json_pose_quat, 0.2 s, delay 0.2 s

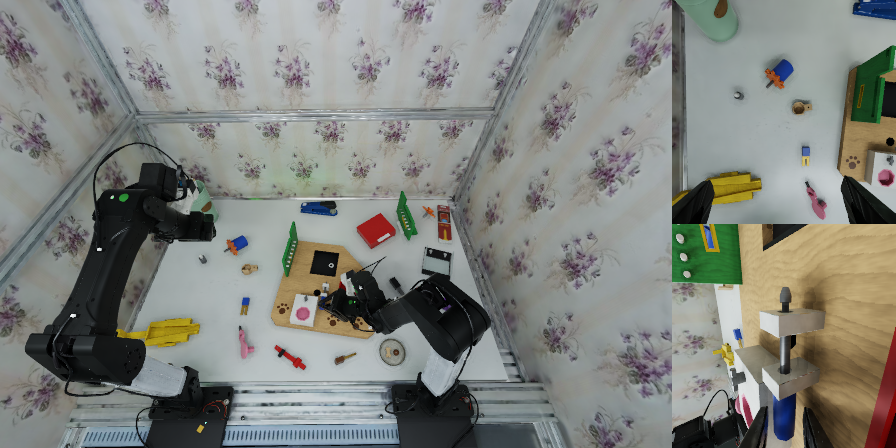R 252 -28 43, 27 80 -54, -9 -54 -84, 23. L 334 296 301, 45 0 -89, 0 -100 0, 88. Camera -127 -60 887, 64 -1 -77, -1 -100 0
{"right": {"position": [0.252, -0.028, 0.043], "rotation": [0.470, -0.871, 0.104, -0.098], "gripper": 0.023}, "left": {"position": [0.334, 0.296, 0.301], "rotation": [0.001, 0.973, 0.002, 0.229], "gripper": 0.088}}

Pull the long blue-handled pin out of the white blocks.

{"right": {"position": [0.253, -0.027, 0.043], "rotation": [0.470, -0.871, 0.101, -0.097], "gripper": 0.000}, "left": {"position": [0.335, 0.296, 0.301], "rotation": [0.001, 0.973, 0.001, 0.229]}}
